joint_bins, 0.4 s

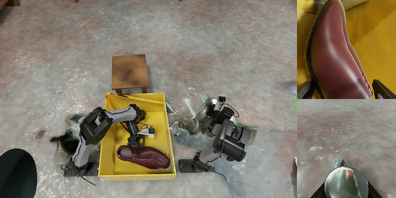R joints -33 92 23 45 -19 -9, 354 -479 92, 90 -19 -38, -21 -98 -1, 52. L joints -50 127 84 -81 61 62, 85 -8 87, -85 -34 -41, -50 23 84, 91. Camera -84 -45 945, 50 -1 -87, -3 -100 0

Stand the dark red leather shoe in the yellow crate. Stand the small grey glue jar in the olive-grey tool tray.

129 140 126 140 129 130 32 128 128 128 128 128 128 255
